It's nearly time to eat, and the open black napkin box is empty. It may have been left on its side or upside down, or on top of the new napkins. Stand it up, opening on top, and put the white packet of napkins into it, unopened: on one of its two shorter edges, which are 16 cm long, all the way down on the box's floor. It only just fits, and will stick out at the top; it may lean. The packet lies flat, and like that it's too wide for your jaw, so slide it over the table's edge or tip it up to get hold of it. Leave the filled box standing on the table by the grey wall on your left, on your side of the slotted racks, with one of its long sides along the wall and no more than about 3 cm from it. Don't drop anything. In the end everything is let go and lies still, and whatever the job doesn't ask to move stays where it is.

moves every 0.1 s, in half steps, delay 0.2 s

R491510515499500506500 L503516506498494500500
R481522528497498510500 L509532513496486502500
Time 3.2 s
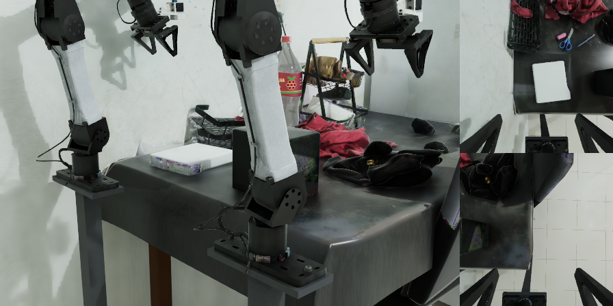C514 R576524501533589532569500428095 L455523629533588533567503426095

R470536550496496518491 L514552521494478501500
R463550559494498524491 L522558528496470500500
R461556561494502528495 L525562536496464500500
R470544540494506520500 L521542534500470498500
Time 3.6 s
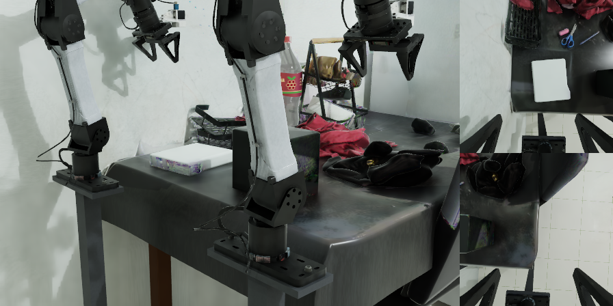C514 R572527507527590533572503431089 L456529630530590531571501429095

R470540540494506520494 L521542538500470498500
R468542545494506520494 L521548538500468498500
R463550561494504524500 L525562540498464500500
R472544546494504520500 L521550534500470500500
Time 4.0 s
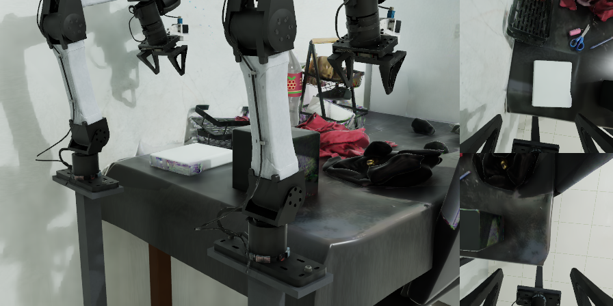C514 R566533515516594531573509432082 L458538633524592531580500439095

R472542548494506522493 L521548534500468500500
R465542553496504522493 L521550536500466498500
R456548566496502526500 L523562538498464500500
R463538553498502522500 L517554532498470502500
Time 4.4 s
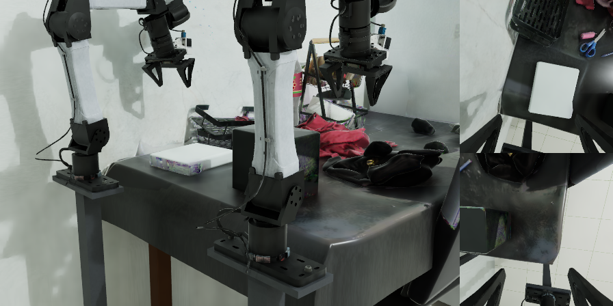C514 R562540523508596526572513432076 L461547637518593531587499451095

R463538553498502524494 L517552532500470502500
R459538557500502526494 L519552532500466500500
R450544570497500530500 L521564534498464502500
R459532557500500524500 L516554527498470502500
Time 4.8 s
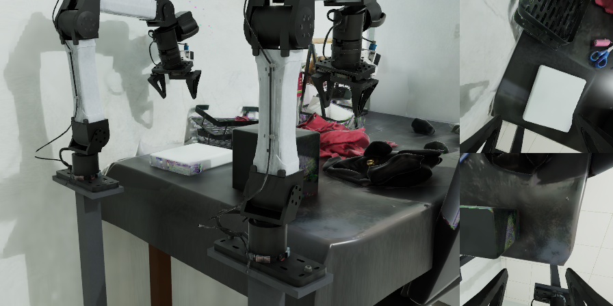C514 R557547531498597523572517432071 L464555640513595530593499464095

R459528559500500524495 L515558529498468502500
R456524562502502524495 L517562532498464502500
R452528570502500526500 L519572534496462504500
R459526555500500522500 L519574532496462504500
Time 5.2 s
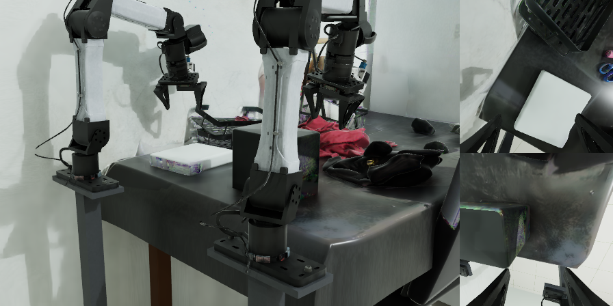C514 R552554539487597520570523433066 L467564644508596528597499478095

R471512538500502518500 L518562528498466504500
R480498524503502512500 L516546527502470502500
R482494519503502510500 L514536525502474502500
R481498516501502510500 L514526525504478500500
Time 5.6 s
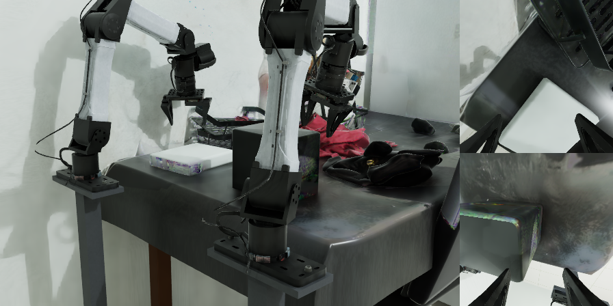C514 R548559546479596519569528433065 L469576648501597523600501493095

R483500513499500510500 L512514521504482500500
R485500511499500508500 L512508521506486501500
R485498509501500508500 L512506521504488500500
R485496507501500508500 L510510519504488502500
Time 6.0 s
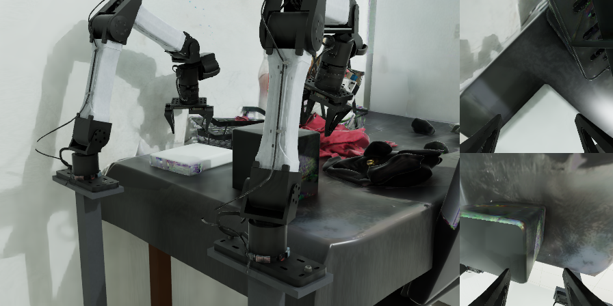C514 R547559547478596519568529433065 L471582649498598521600502503095

R485496507499500508500 L510512519504488502500
R485496507499500506500 L509514517504488502500
R488498505 L509510517504490502500
R490500501 L507504515504492502500
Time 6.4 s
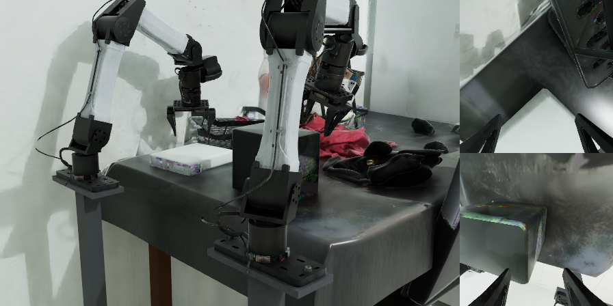C514 R547559548477595520568530433065 L472584651497598521600502507095

R496500500 L507498513504494502500
L505496512504496502500
L503496510
R499500494 L501500508
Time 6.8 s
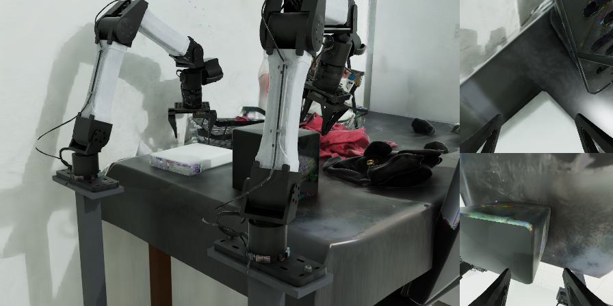C514 R546559549476595521568532434065 L472585651497598520600501510095

R499500494 L499500506
R499500494
R499500494
R498500496
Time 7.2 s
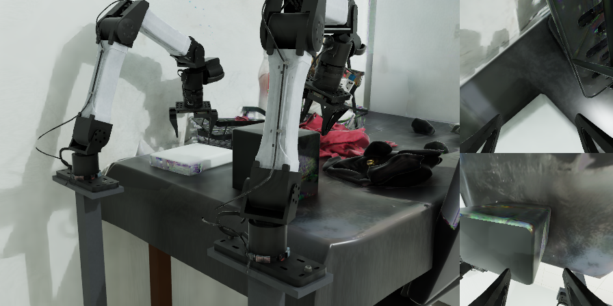C514 R546559549476595521568532434065 L473585653496598522599502511095

hold
hold
hold
hold
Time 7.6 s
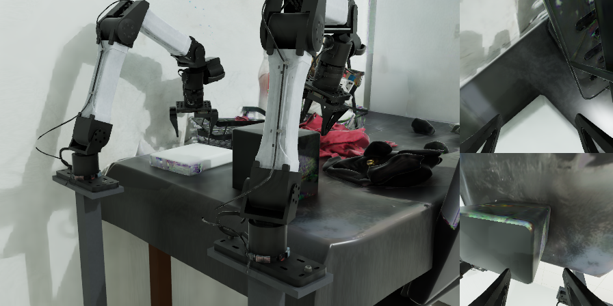C514 R546559549475595520567532433065 L473585653496597523599502511095

hold
R500508498 L502516498
R500516498500502500500 L504530496
R500530496 L506556495
R500542496 L506578495
R502538500 L501576492
R507526507508502497500 L501560492
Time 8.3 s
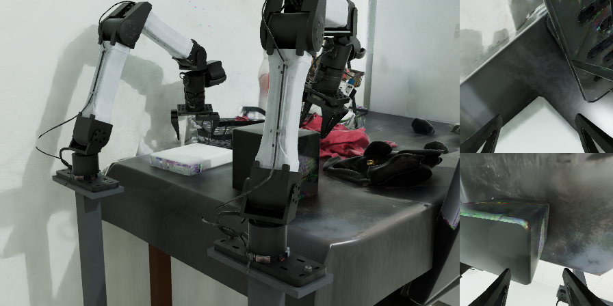C514 R545562547474595517567531432065 L474589653495597522599503511095

R509518511510502495500 L503530490
R509518511508502495500 L505512484504500496500
R509522509506502497500 L498508476
R509528507504502496500 L492504471500496498500
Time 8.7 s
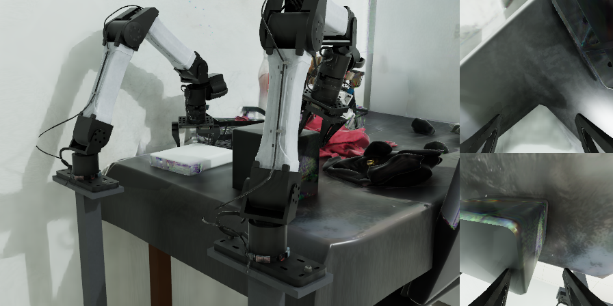C514 R544565547473595517566531432065 L474597651494598521599504511095

R510528505504502496500 L487498469500492498500
R510530503 L485494461496490496500
R510528503 L480494448494486495500
R510528503 L477494440492484495500
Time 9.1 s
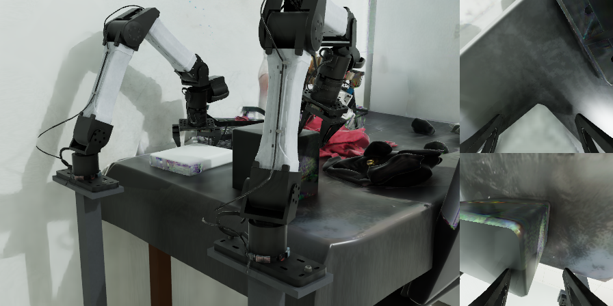C514 R544565548473594520566533433065 L475598649494597523599503512095

R510528501 L474492431490482495500
R510528501 L472492425488478495500
R510528501 L471492417486476495500
R510528501 L470494411484474495500
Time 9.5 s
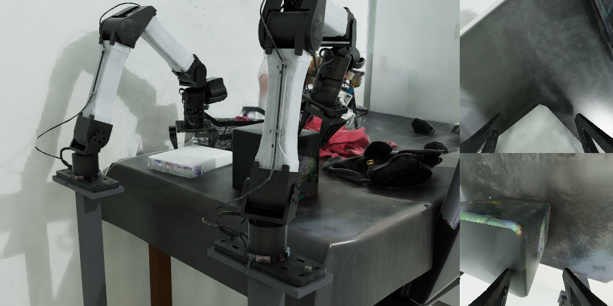C514 R544566548473594520566533433065 L472598643493598521598503519095

R510528501 L470494405483474492500
R510528501 L468494403481472492500
R510528501 L468494401480472494500
R510528501 L470494401480472494500
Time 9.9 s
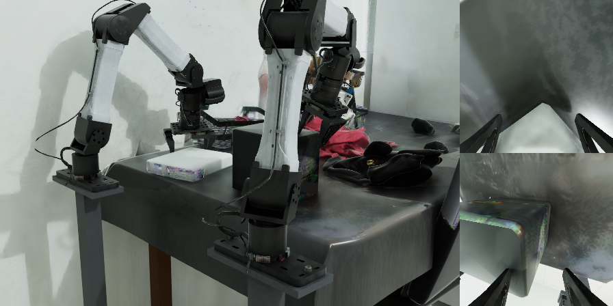C514 R544566548473594520566533433065 L470597634493598518596502529095

R510528501 L470496401478472494500
R510528501 L469498399478472494500
R510528501 L469498399478472494500
R510528501 L469498397478472494500
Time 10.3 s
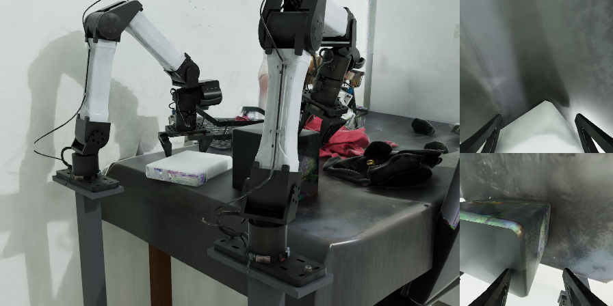C514 R544566548473594520566533433065 L468597623494599514591500540095

R510528501 L471500399478472496500
R510528501 L472500407478474496500
R510528501 L473500421480476498500
R510528501 L470500429482480498500
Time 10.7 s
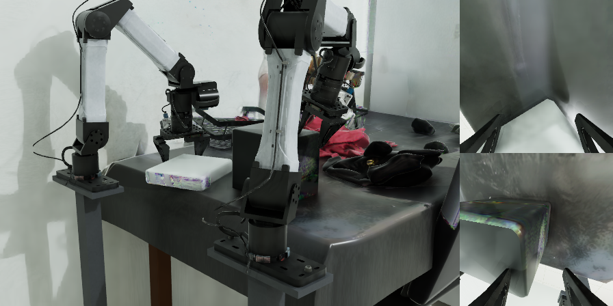C514 R544566548473594520566533433065 L467596612497599510586498550095

R510528501 L472500435482482500500
R510528501 L471500441484486501500
R510528501 L473500445484488501500
R510528501 L472500449484488501500
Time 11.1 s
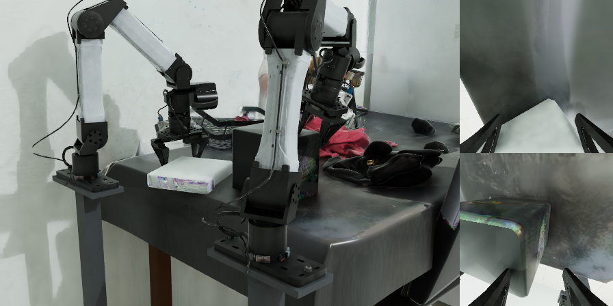C514 R544566548473594520566533433065 L467596606498600507582498557095

R510528501 L472500453484490501500
R510528501 L472502453486492501500
R510528501 L472500453486492501500
R510528501 L474500458486494501500
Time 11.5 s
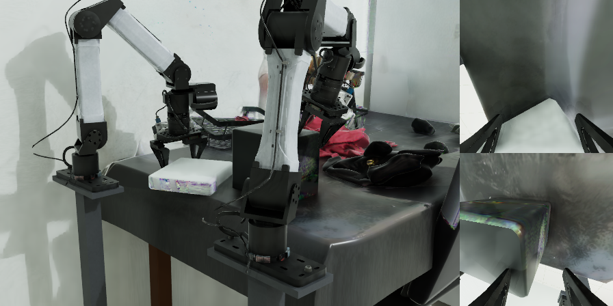C514 R544566548473594520566533433065 L467596602499600505579498561095

R510528501 L475502464486496503500
R510528501 L475502470488496503500
R510528501 L474502472488498503500
R510528501 L472502471488498503500
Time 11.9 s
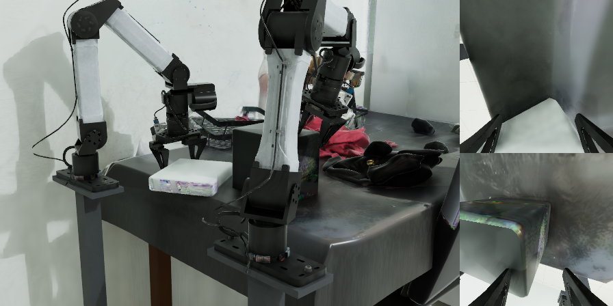C514 R544566548473594520566533433065 L467596600500600504578498563095

R510528501 L472502471488500503500
R510528501 L476500476490500503500
R510528501 L481500482492500503500
R510528501 L487500489494500503500
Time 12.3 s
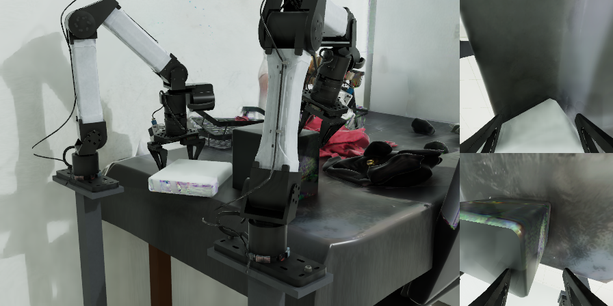C514 R544566548473594520566533433065 L465596598500600502577499564095

R510528501 L491502493
R510528501 L494502497
R510528501
R510528501
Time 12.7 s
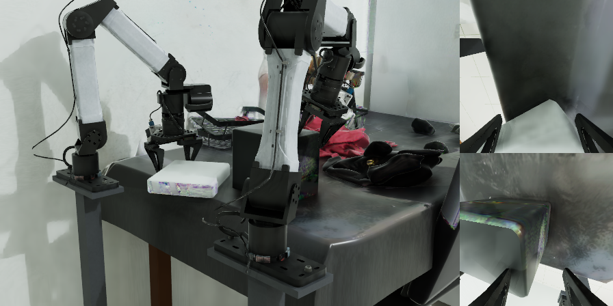C514 R544566548473594520566533433065 L464596596499600498577502564095

R510528501
R510528501
R510528501
R514528495504502498500 L495498510
R521526492510504503500 L490496517
R530526481521504512500 L484478521
R537524471531504517500 L484460527
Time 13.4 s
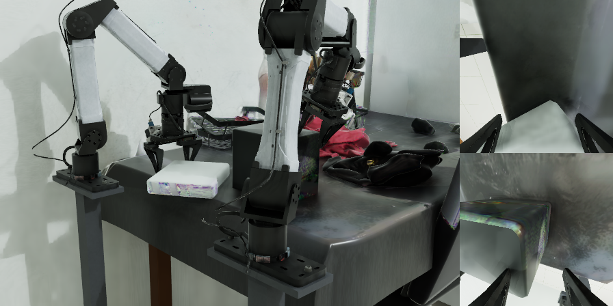C514 R544566548472594522565535433065 L463597596498600498577503564095

R545526464537504517500 L496432518506508495500
R549526462537504515500 L511412511509514489500
R538524475528500506500 L519426508509514489500
R534526479528498506500 L522440502514522483487
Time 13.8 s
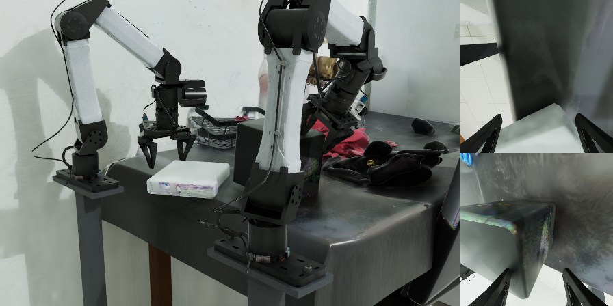C514 R547567544460584537555554437065 L459591598498600497577504564095

R534530477531498509500 L523452492518530481487
R541538469537502513500 L531450491522538474484
R543542468541504516500 L533452493527540470490
R534546477543502516500 L532458497529542470486
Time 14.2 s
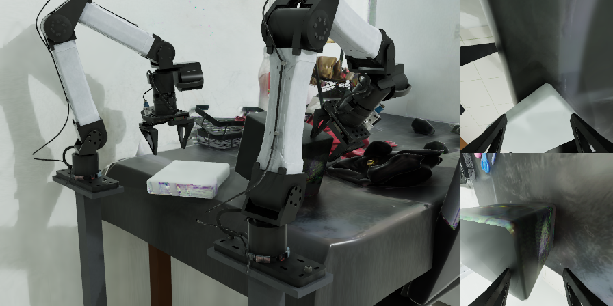C514 R551569540453573550546568444065 L461582596507600501583494556080

R525546484547502518500 L536462499533542471490
R519546490547502518500 L548460502535542467486
R517550491547504518500 L556460505535540463490
R515550493545504516500 L566458506536540459490
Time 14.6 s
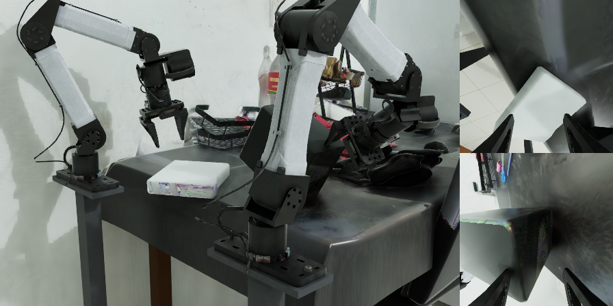C514 R556573535447555565531584455065 L462576591519598506591480536062

R511550491545504516500 L572454506536540457494
R507538491539502513500 L578450505536540455500
R505524490537502511500 L582448505534540453500
R505502486530504507500 L584446503534540451500
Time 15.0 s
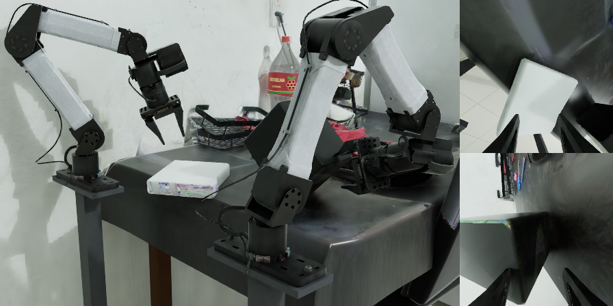C514 R559581534444534576518594471065 L465573588534594510593465514050

R511484485524506504500 L586444500535540449500
R518478483518506502500 L591440496533542447500
R520484482514506503500 L593436494533542445500
R514492481510504505500 L593430490531542442500
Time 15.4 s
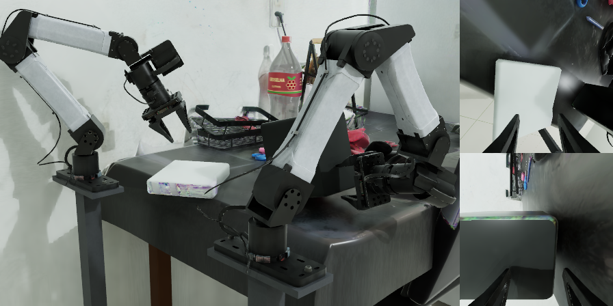C514 R560584532444524579515597480065 L470571586549587511587452491050

R514498477508504505500 L594428484531546442500
R514500477504504502500 L592424480529546440500
R514502477 L590420478529546438500
R514506475496502498500 L588416476527548438500
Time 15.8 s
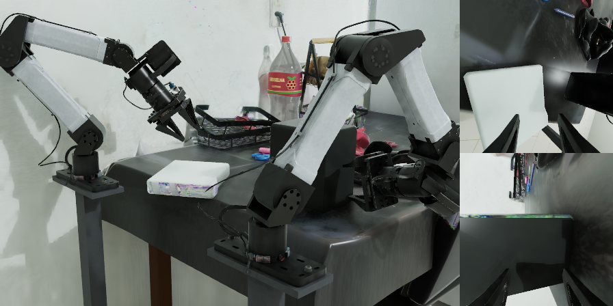C514 R564584530444522580515597484065 L476570584562578509576443469050

R514510473492500495500 L586412475528548436500
R517512465483500488500 L584408475530548436500
R521512462477500482500 L582408475530548436500
R532506455477500482500 L580408477530548436500
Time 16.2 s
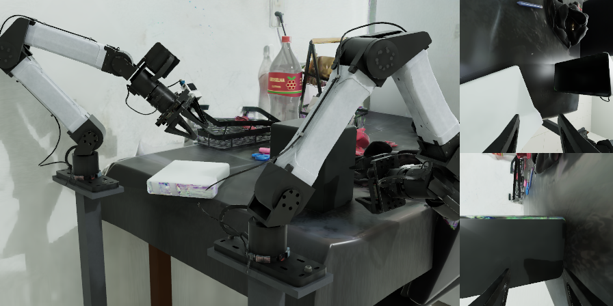C514 R567584528446524581517597483065 L483567580575567500557436449050

R545496450482500478500 L578410475530548436500
R551484446486500479500 L575410472530548436500
R545474442487498485500 L573406470530548434500
R529448448479494482500 L571406468530548434500
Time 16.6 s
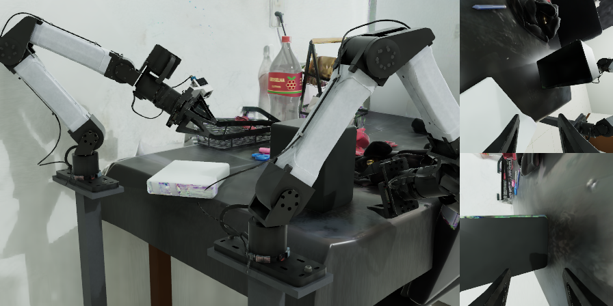C514 R572587522449536578524593473065 L489564576583555487534433434050

R516426455474492480500 L569408468530548434500
R501434466477492484500 L556414475525536442500
R501422470473496482500 L554416477523534442500
R497428470471496485500 L552416476523532442500
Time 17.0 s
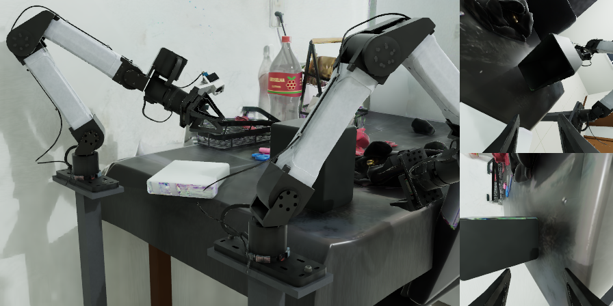C514 R580581516453548574534587466065 L496562571585544473509435424050

R496430472471498485500 L550422478523532446500
R496436476475498488500 L552422476523534444500
R490450479479498492500 L554418475523534442500
R487464483482498496500 L554418477521532442500
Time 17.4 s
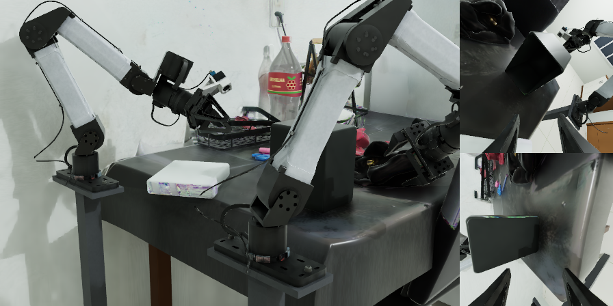C514 R583571514458560568544579457065 L499561567585537462491439421050

R485476487488498499500 L552410480519528441500
R485480489492500499500 L550408482519526441500
R485480491 L546412484517522445500
R487480493 L544420484517522447500
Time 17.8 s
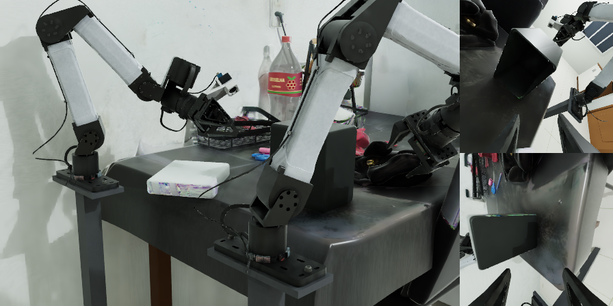C514 R583568512459566563546575452065 L503562564582532452475444421050

R487480493 L541424486514520449500
R487480493 L539426487514518451500
R488484495 L537426489514516453500
R490490497 L533426493512512457500
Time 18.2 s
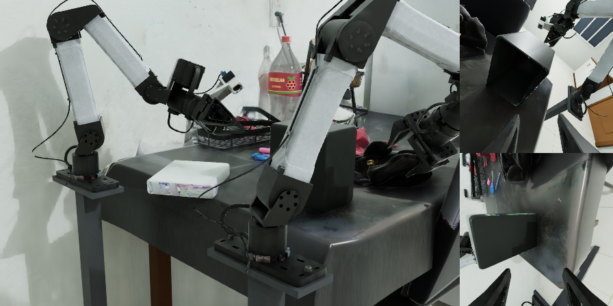C514 R583567512460567563546574451065 L505561562580527446465448422050

R494500497 L530428497509508461500
R498504500 L528432498509506463500
R498504500 L528434500509506465500
R498504500 L528436500509506465500
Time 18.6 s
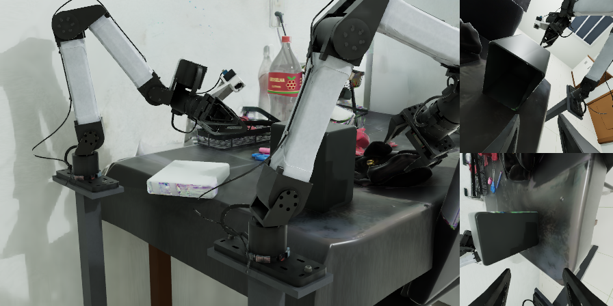C514 R582565511460567562547573451065 L506560561579525444460451423050

R498504500 L528438500509504467500
L522444500507504468500
L514454501506502474500
L510466501504502480500
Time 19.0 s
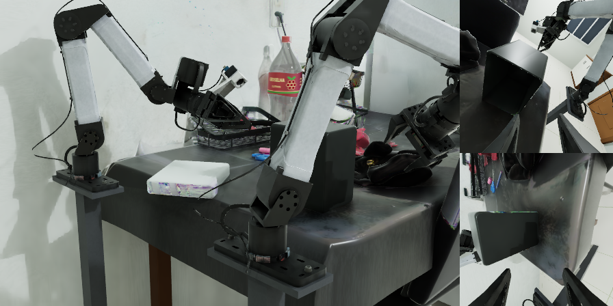C514 R582565511460568562547573451065 L508557561579521443456455423050

L508474501503500486500
L506482501501500490500
L502490502
hold
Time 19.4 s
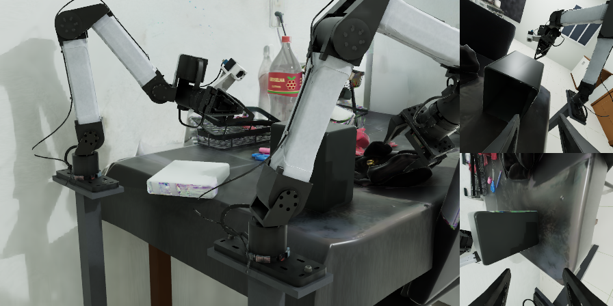C514 R582565511460567562547573451065 L510553561580516442451460422050

hold
L500504500
L500504500
L500504500
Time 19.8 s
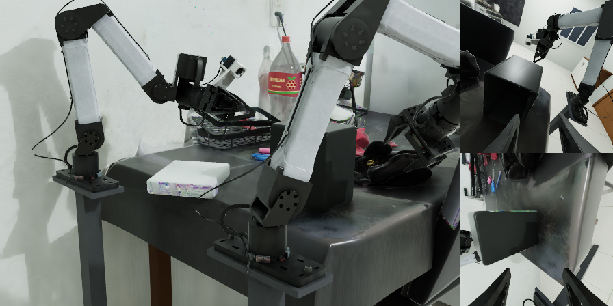C514 R582566511460567562547573450065 L510552561580514442450462422050

L500504500
L500504500
L500504500
L500504500
hold
L502512498502500496500
L505520494507502493500
L511538489514508479500
L514548481521512468500
L514558473528516458500
L511554469530518450500
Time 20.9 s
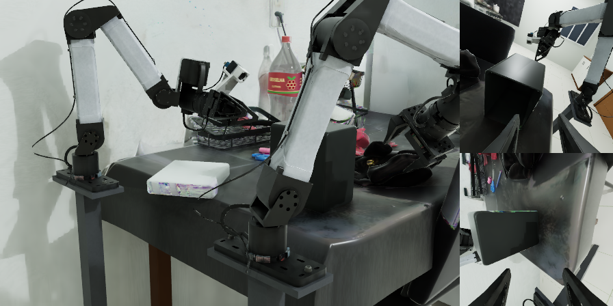C514 R582566511460567562547573450065 L513556561580513441448464422050

L513536463531518446500
L518524459529518446500
L535496449524514454500
L551478442517510461500
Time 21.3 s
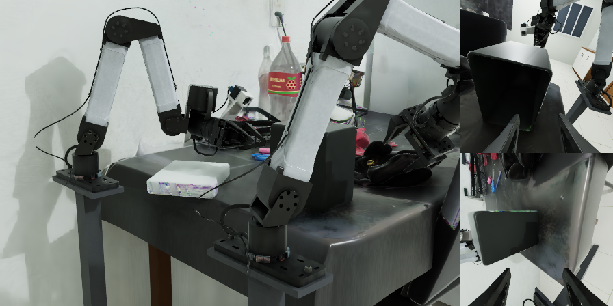C514 R582566511460567562547573450065 L516571557576510436439480424050

L558474439512504473500
L561486445507498485500
L545502470505492492500
L535512485504490500500
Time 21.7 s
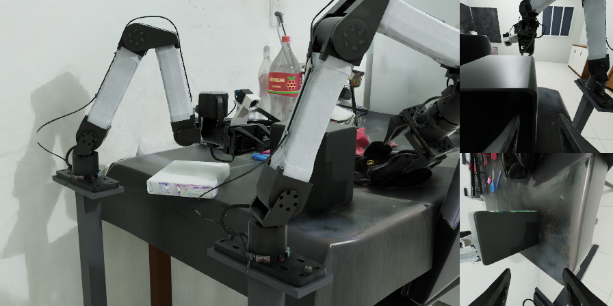C514 R582566511460567562547573450065 L523568546571501429429497429050

L529518492504488504500
L524516496504490504500
L516520497504492504500
L510524505503492506460
